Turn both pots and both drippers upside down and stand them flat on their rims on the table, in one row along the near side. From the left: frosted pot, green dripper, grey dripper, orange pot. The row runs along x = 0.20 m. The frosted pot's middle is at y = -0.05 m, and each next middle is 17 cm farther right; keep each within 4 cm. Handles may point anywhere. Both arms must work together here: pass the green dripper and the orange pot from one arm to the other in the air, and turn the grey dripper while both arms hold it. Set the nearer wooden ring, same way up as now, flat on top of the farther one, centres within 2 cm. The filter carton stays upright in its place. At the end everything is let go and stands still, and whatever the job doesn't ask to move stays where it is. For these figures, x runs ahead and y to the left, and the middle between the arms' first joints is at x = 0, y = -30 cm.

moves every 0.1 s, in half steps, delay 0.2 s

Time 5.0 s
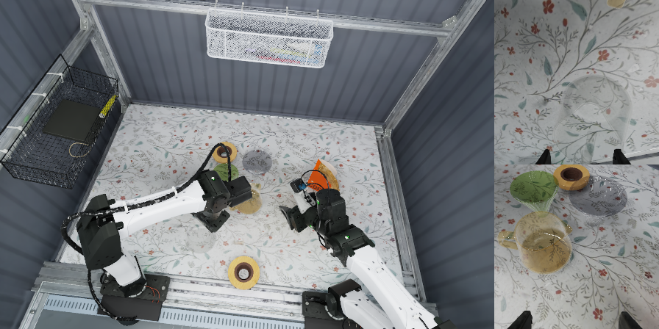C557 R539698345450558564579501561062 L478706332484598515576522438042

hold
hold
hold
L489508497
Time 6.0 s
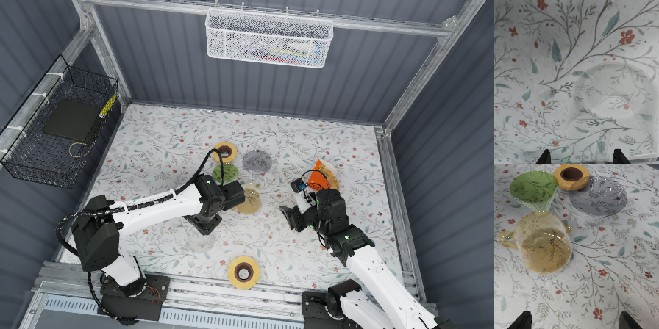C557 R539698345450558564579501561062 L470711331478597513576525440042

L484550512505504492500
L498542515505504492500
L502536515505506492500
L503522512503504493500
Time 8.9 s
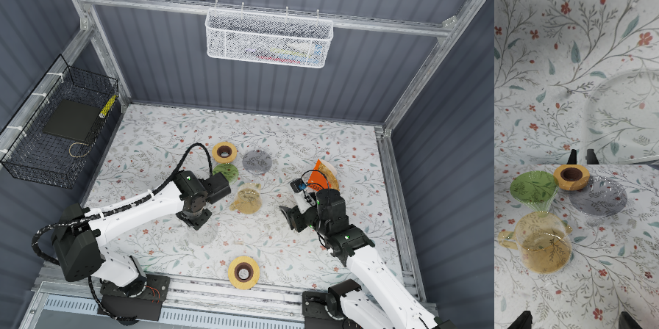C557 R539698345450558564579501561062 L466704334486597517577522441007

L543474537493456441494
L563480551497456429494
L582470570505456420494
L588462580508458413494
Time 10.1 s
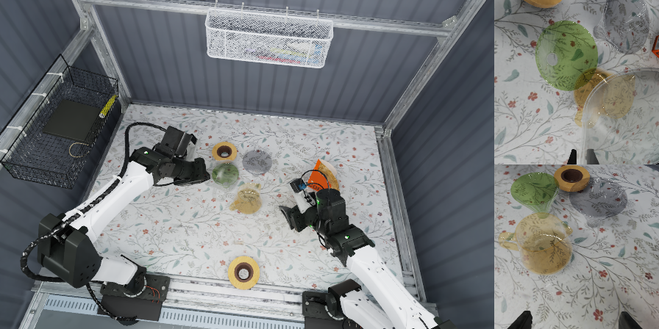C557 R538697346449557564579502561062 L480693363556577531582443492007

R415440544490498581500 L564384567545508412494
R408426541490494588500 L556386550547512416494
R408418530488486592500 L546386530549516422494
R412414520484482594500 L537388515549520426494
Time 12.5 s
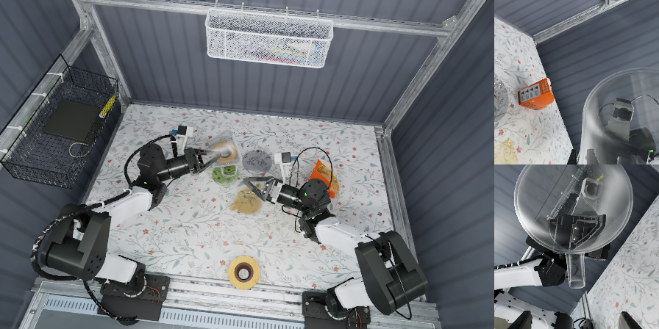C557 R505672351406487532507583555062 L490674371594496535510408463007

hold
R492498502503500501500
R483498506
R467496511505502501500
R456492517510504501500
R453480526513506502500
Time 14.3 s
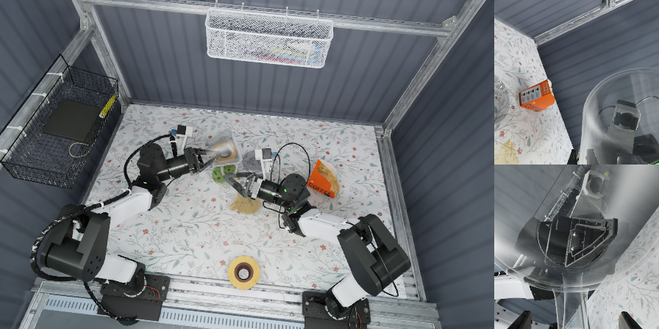C557 R492672354406486531507582557062 L490674371593497536511408463007

R497496507
R499502503
R499504503
hold
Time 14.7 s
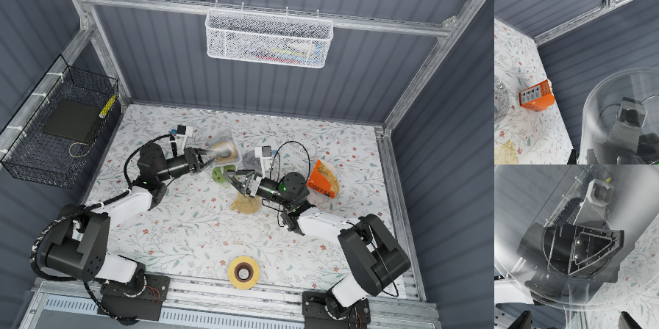C557 R492670355406485532507581559062 L490674371593497536511408463007

hold
hold
R500500500500498500460
R499500498500498500460
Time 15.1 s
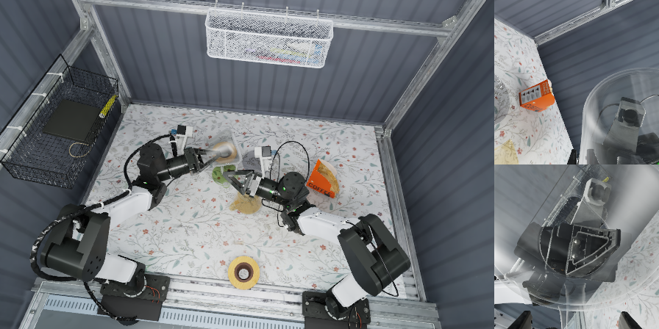C557 R492670355406486532508581558062 L490674371593497536511408463007

R499500498500498500460
R501500497501498502476
R501496497501498502486
R501496497501498502486
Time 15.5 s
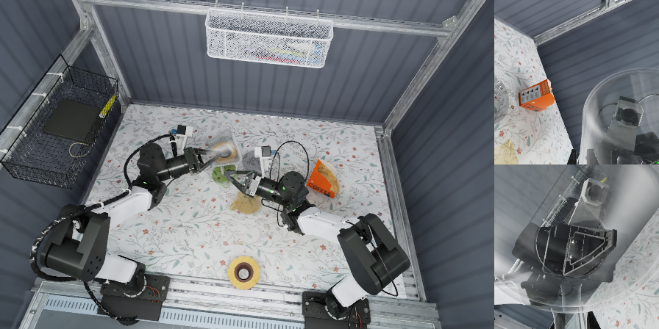C557 R492671356407486533508581558014 L490674371593496536511408462007

R501496497501498502486
R501496497
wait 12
L500502500500500500540
L500502500500500500540
L488502496500500500533
L474506492498500501507
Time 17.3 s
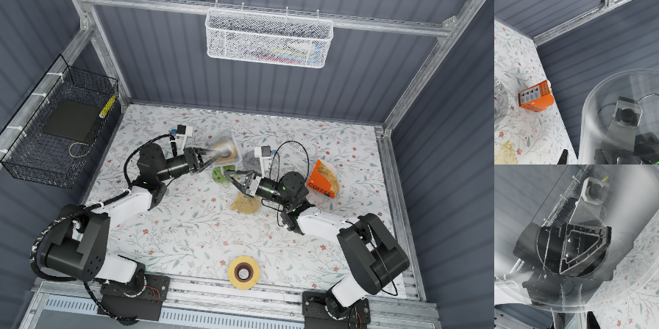C557 R491671355406486532507582557014 L490673371593496536511408462031

R502498503 L452506482
R502498503 L437512473
R502498503 L435512478503498512500
R502498503 L442510486508494521500
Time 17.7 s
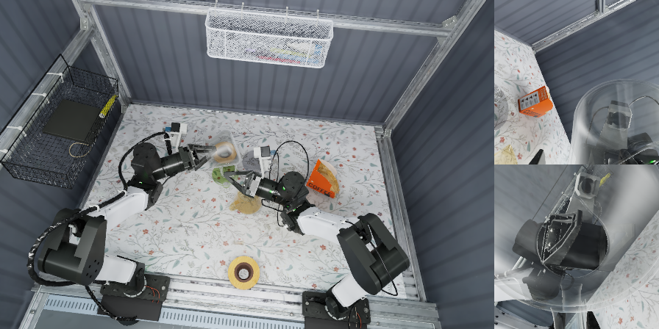C557 R491671355406486531507582557014 L485670372592493538511410458050

R490518506504506488490 L450502498517486532500
R475538508509508476490 L451490508523482542500
R454572505513506452490 L450484507527480549500
R437598500516504434490 L445488503526476554500
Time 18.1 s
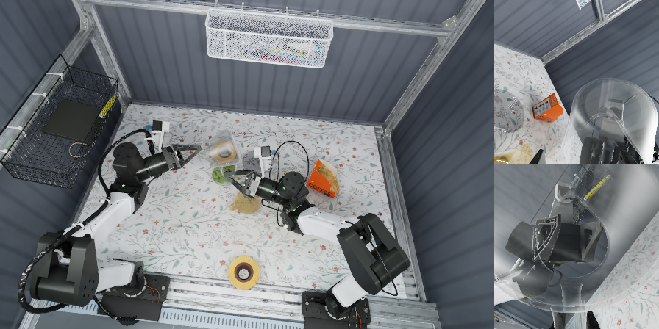C557 R491671355406487532508580559014 L475664370590496543521417448050

R427612495521498422490 L441504487520476560500
R427622488526494415490 L441514475518478564500
R429628475526488412490 L442522462513482564500
R433628463527482409490 L446528453508486563500
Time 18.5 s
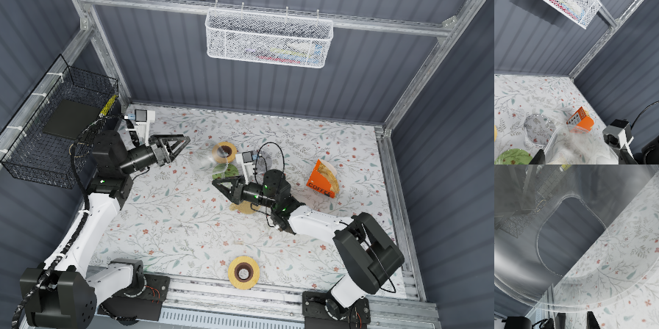C557 R481683353405509531528570566014 L467653370583505555546440435050

R434618453530474410490 L456540454500490554500
R436608445532470413490 L465546458494494544500
R447594443530468421490 L479554473487496529500
R460586442527470428490 L487552487484498517500
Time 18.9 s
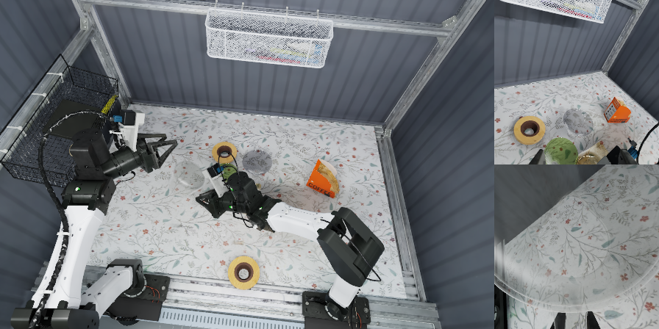C557 R467701347413543526545544578014 L459647364575517564565466432050

R474582446525470433490 L495544496485500509500
R480580447526470438490 L496536498484500505500
R490590457518474449490 L497530499485500502500
R498598466513480459490 L497528499487500501500
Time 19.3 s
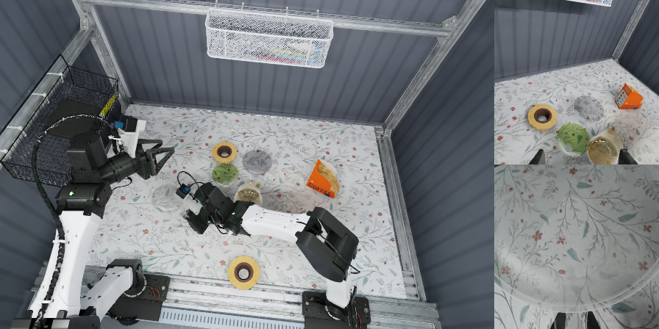C557 R457714337427566521540516590014 L457650361572524565569472433050

R510586482507488473490 L498522501488500500500
R512568493504496484490 L499516503493500500500
R508538498502498492490 L501510502
R502524496 L500504500
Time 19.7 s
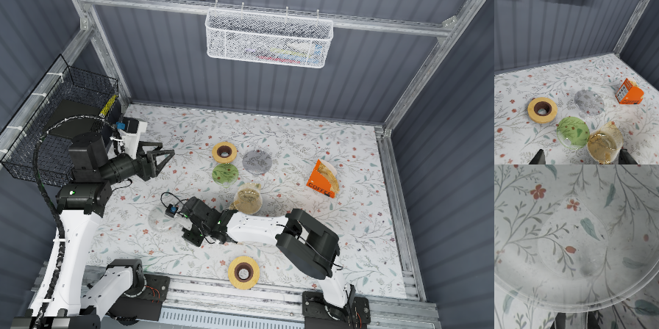C557 R456729332438577518532503595014 L457653361572528564569470435050

R503520493
R505518490495498496490
R507518489494498494490
R507518489494498494490
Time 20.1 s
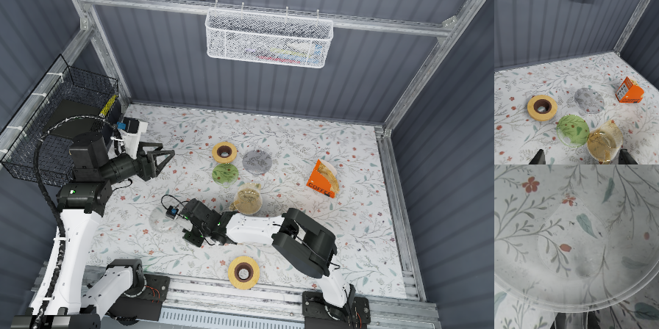C557 R455731333438576520532501595014 L457654361572529563570469435050

R508518490494500494490
R508518490494500494490
R510518489494500494490
R510516489496500493490
R509516492496500493490
R509516492496500493490
R509516492496500493490
R509516492496500493490
R509516492496500493490
R509516492496500493490
R509514492497500495490
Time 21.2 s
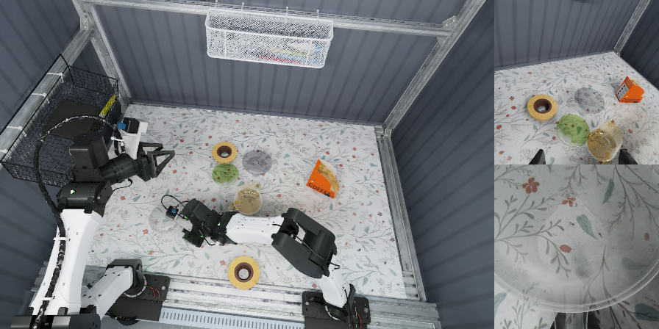C557 R455731333438576520532501595014 L457654361572529563570469435050

R509514492497498495490
R509514492497498495490
R509514492497498495490
R508514493497498495490
R508514493497498495490
R508514493497498495490
R508514493497500495490
R508514493497500495490
R509512495497500495490
R509512495497500495490
R509512495497500495540
R507510496498500497540
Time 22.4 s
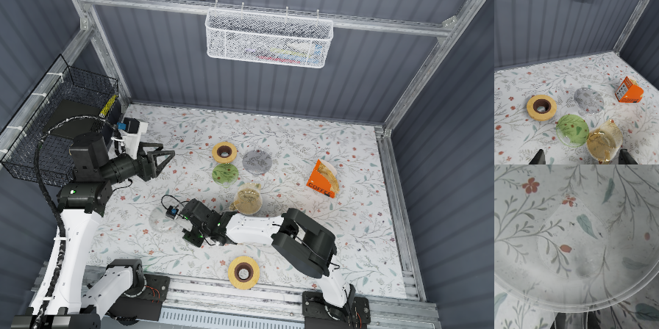C557 R455731333438576520532501595014 L457654361572529563569469435050

R502502499500500500538
R480464514507500512510
R490450515507502512505
R499432514507502512500
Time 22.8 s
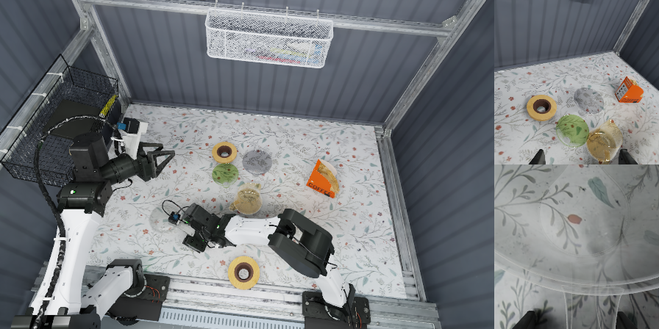C557 R458737329444581516531503595059 L457654361572529563569469435050

R521406515503508512500
R539378518501512513500
R551358546490530518500
R559350579479550524500
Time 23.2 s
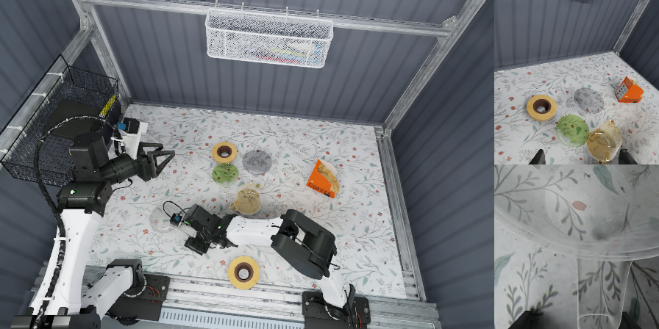C557 R462736327447584514531504595061 L457654361572529563569469435050

R568364597471564525500
R570376596465570523500
R567382592463570524500
R569386591464570526500
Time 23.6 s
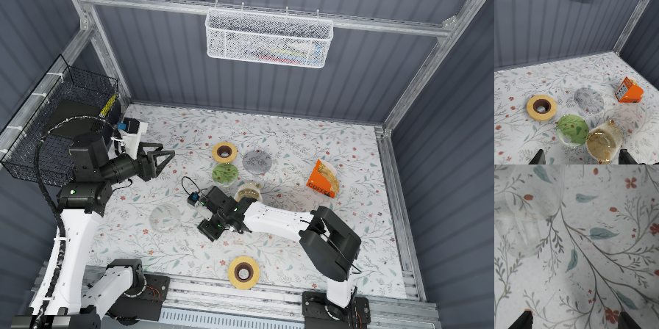C557 R476724337450585515552516584061 L457654361572529563569469435050

R577392596465570528500
R583398599467570527500
R590404602468570529500
R595408606470570528500
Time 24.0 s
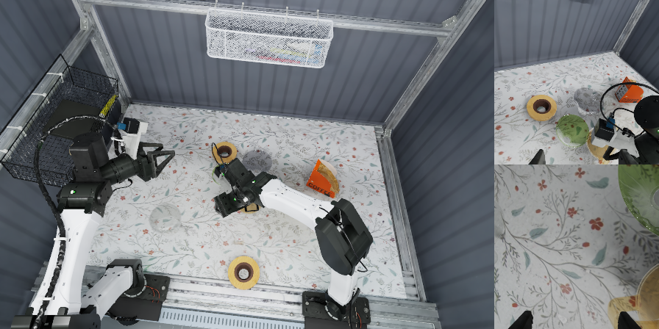C557 R490717351453587514577534554061 L457654361572529563569469435050

R600420603470570528500
R605434605468568529500
R605450593470564528500
R602456583472558526500
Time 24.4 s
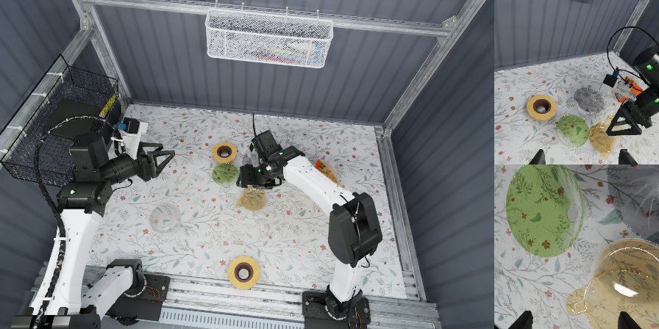C557 R509708367451586516587547514061 L457654361572529563569469435050

R579456565479546524500
R555452553490536522500
R525456534499522517500
R503456524506510513500
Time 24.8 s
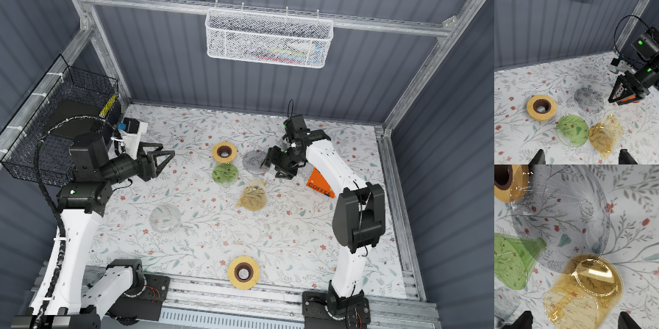C557 R528708379450585515582553477061 L457654361572529563569469435050

R491458524512504512500
R493458527515504510500
R494460529517502509500
R494460529517502509500
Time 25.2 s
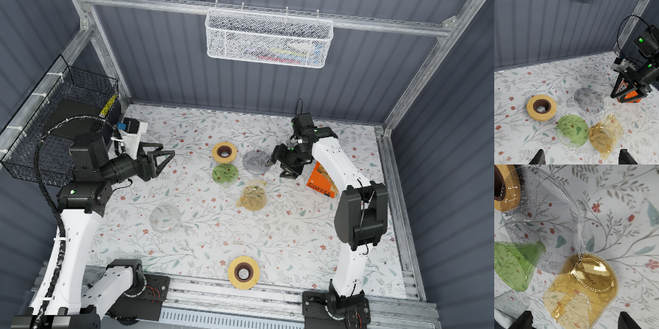C557 R531707379448584514579553469061 L457654361572529563569469435050

R494462529516502507500
R496468524515502505500
R498478515511502503500
R500486507505500501500
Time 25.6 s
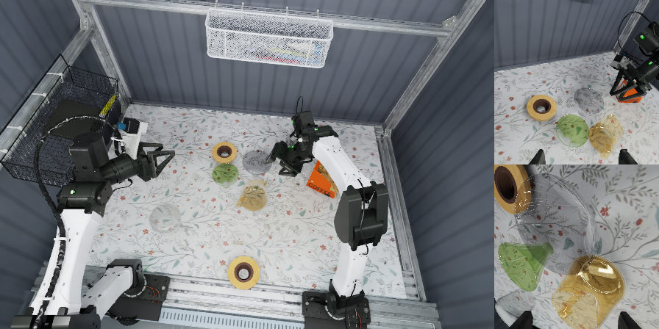C557 R530705381446583516577556471061 L457654361572529563569469435050

R501488502
R502488499
R501492497
R501492497
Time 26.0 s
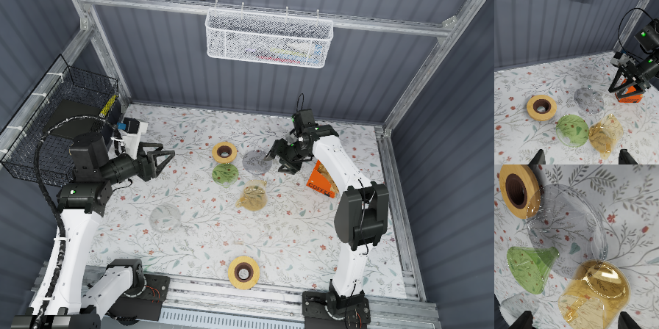C557 R529703383445582519577558472061 L457654361572529563569469435050

R501492497
R501494497
hold
hold
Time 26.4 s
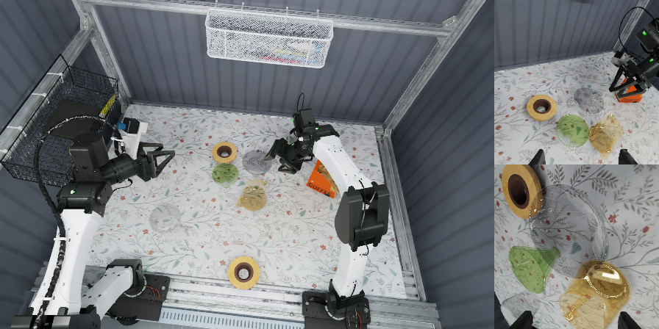C557 R529702383445581519577558472061 L457654361572529563569469435050

hold
hold
hold
hold
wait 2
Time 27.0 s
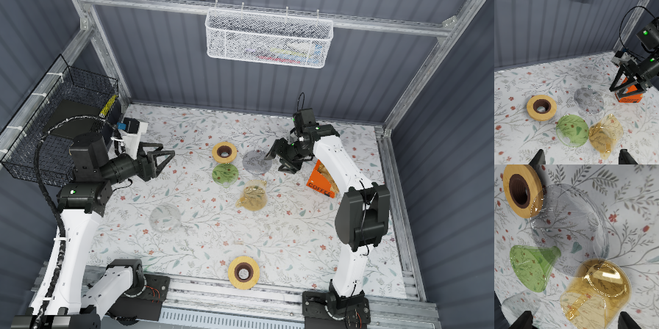C557 R529702382445581519577558472061 L457654361572529563569469435050

hold
R502514508500500500480
R502528515500500500480
R505554527500500500489
R509580539
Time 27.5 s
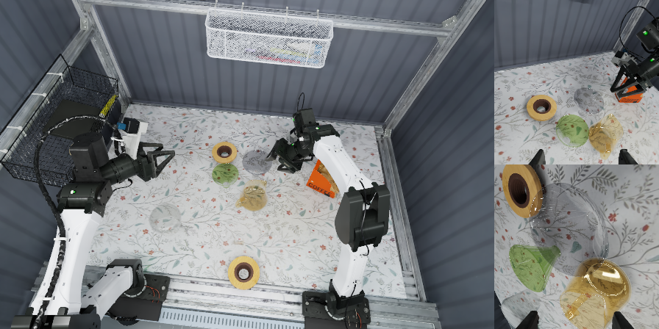C557 R529702382445581519577558472048 L457654361572529563569469435050

R504602542
R498616536
R487606524
R481588519
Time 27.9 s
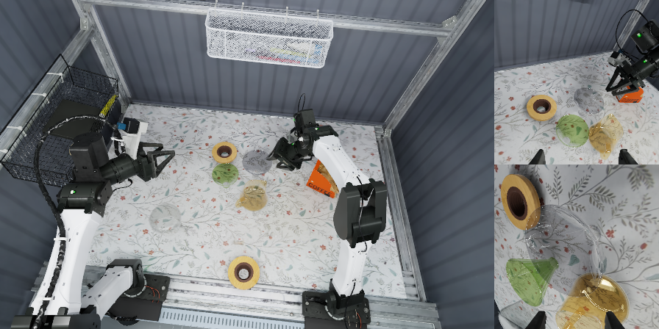C557 R530708387445581521576559473042 L457654361572529563569469435050

R480570514
R482564509
R485558502
R489554497495500499500
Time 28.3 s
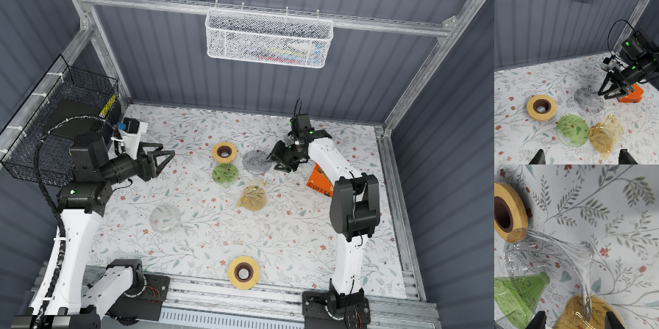C557 R529715391445581522576559473042 L457654361572529563569469435050

R495552496492502498500
R497550495492502498500
R497548495492502498500
R497548495492502498500
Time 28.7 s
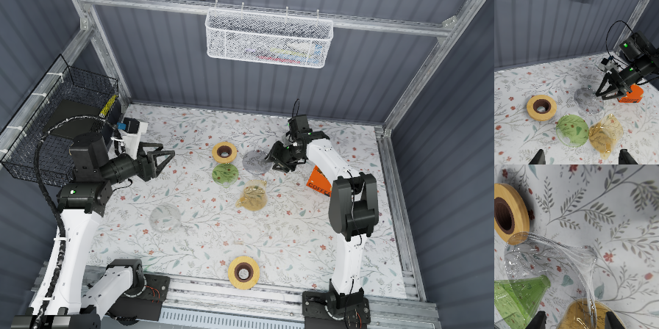C557 R528716391444580523576560475042 L457654361572529563569469435050

R498544492492500498500
R497528495493500497500
R499510498
hold
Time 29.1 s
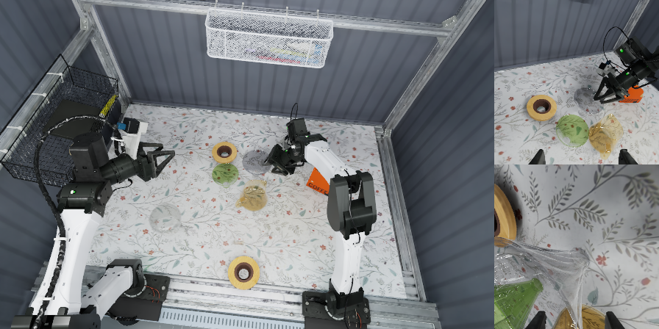C557 R527722390445581520576559472042 L457654361572529563569469435050

R502496503
R502496503
R502496503
R502496503
R502496503
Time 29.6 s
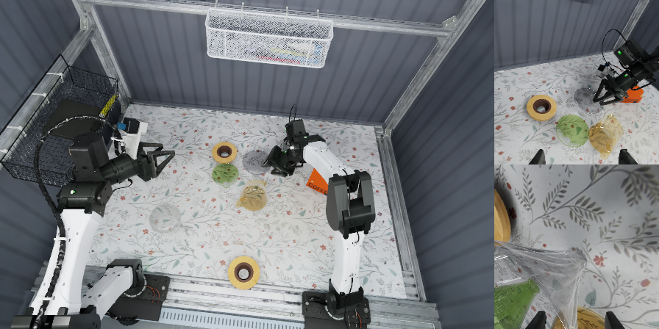C557 R527723390445582519577558472042 L457654361572529563569469435050

R501494502
R501496502
R501496502
R501496502
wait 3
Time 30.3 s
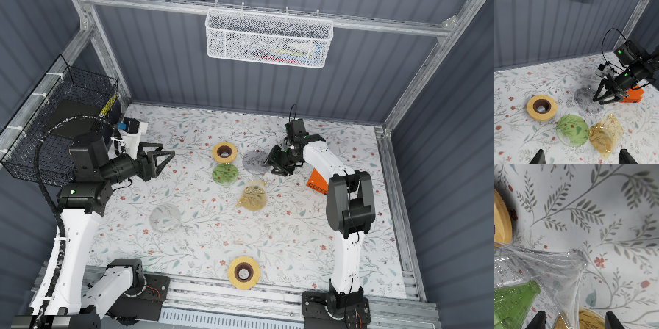C557 R527722390446582520577558472042 L457654361572529563569469435050

hold
R501500497498500501460 L500500500500500500519
R502500499500500500460 L500500500500500500519
R500500500500500500480 L500500500500500500510
hold
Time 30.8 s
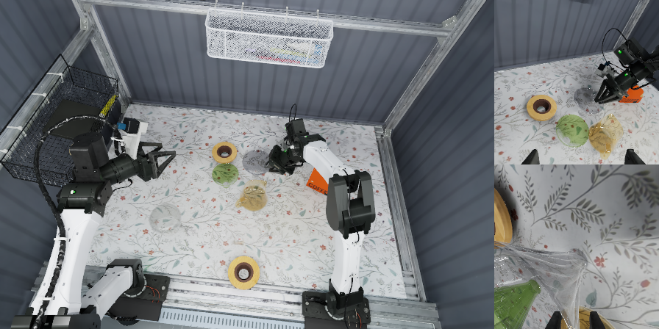C557 R527722390446582520577558472012 L457654361572529563569469435064

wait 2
R500478500
R501456502
R499416503 L510504501487502494500
R497382507 L522506501477504488500
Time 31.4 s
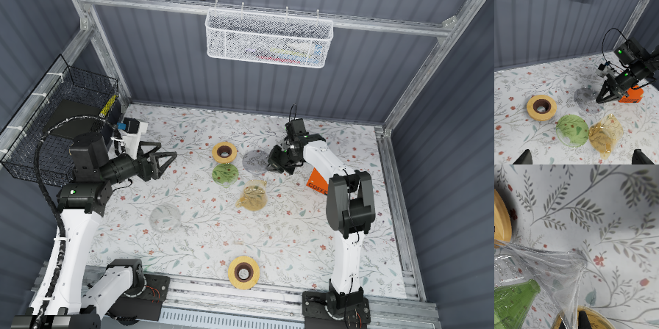C557 R528722390446582519577557471005 L457654361572529563569469435069

R495364503 L539512500455506480500
R497362495 L555510495440510473500
R495376461508478502496 L563506488428510469500
R491394431516460500496 L566508481419508470500
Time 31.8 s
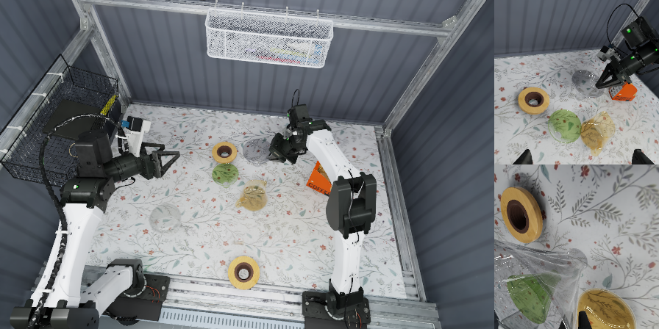C557 R528705393446582521577558473005 L459656362574532559567457439069

R488424402524440497496 L569512475412506471500
R482418392535428500496 L571516471410506475500
R475414389547420504496 L570518465408504479500
R474418394552416506496 L569518463405502482500
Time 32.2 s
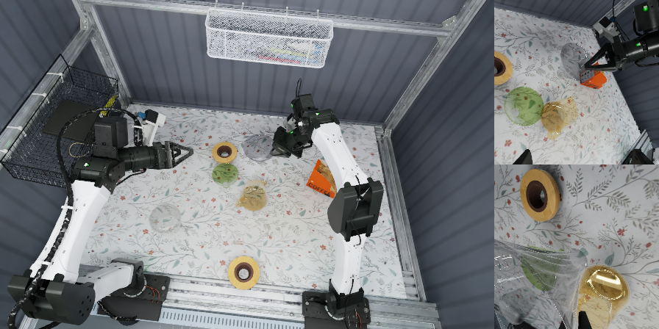C557 R528694386447583517582556488005 L470658361581540542557429458069

R475430396554416507496 L567516457403500486500
R475440401555414509496 L568516454403500491500
R477450400555416509496 L565516449402498496500
R478452399556416511496 L566518446400498500500
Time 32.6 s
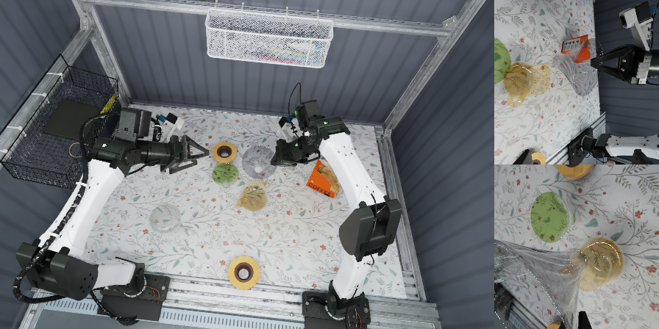C557 R526685370442581513580552529005 L480662358585547522550414492069

R480456397558416512496 L564518443398496505500
R480458397560416515496 L562518439398496510500
R482464404559420516496 L558516434399494514500
R480468409557424517496 L556514431399494519500
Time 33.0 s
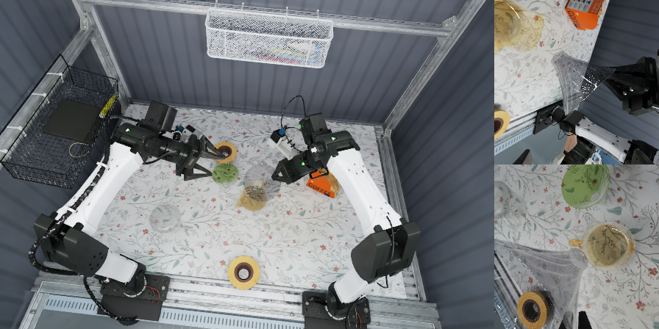C557 R526681354439579508562541567005 L491665353585552500550419530069

R480474428548436518496 L554514430402492524500
R479478442540446516496 L549514431404492527500
R479480466528464516496 L537510438418494526500
R480480479518476515496 L525506445431494525500
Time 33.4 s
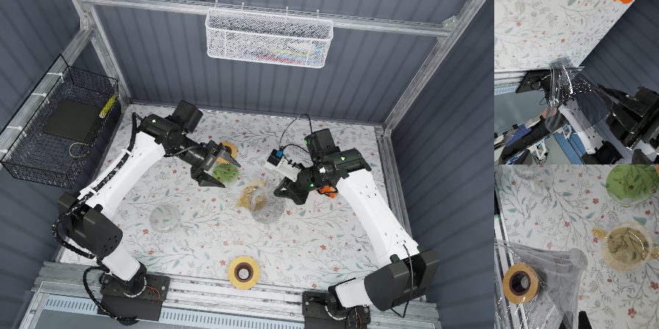C557 R526679340436577504536525590005 L501668346581555480555442560069

R481482488511484514496 L512500458452496517500
R482480490508488514496 L503496466465498512500
R482482490507490515496 L500496472474498507500
R481480488504492514496 L502496476480500505500
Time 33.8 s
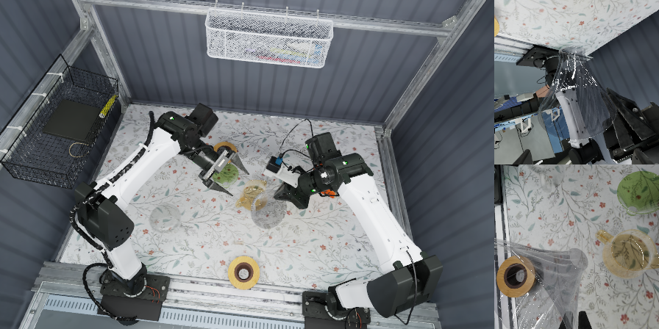C557 R526679338435576504527518595005 L505669341577556469557463574069

R484484489503492512496 L503496477481500504500
R488486491501494509496 L503496477481502504500
R492492495501498506496 L502498480483502503500
R496498498 L501500486488502503500
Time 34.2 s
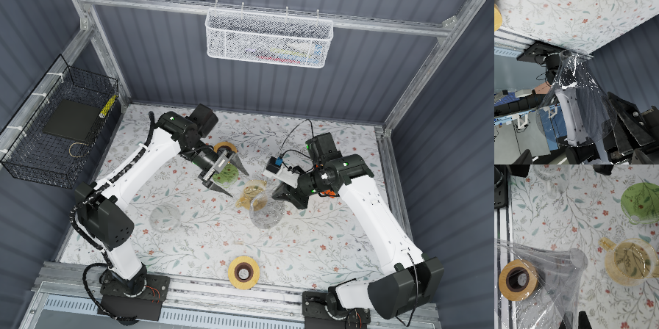C557 R524677337432573503523517596005 L505669340576556467556467576069

L499502491492500502500
L500500496
hold
hold
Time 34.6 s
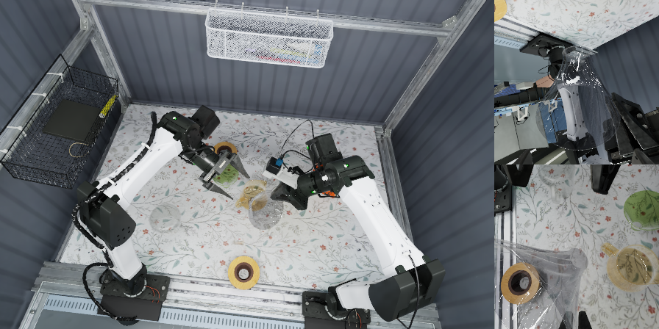C557 R523676337430571503521517596005 L505669338576554464557472577069

hold
hold
hold
hold
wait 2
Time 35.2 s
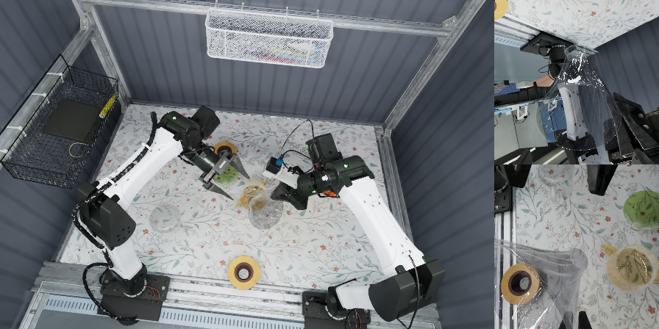C557 R523676337430571503522517596005 L505668338576554463557473577069

L505514504499502498500
L510530508497504495500
L518556510492504491500
L523580512487506487500
L524590509488506484500
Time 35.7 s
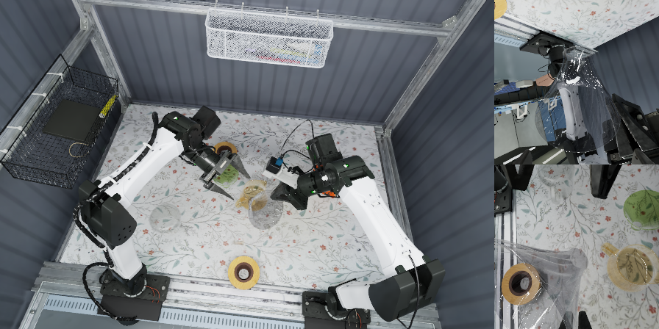C557 R523676337430571503522517596005 L506670338576553462557473578069

L527586510490508480500
L529562501497506483500
L531540493501504486500
L533524485503504489500
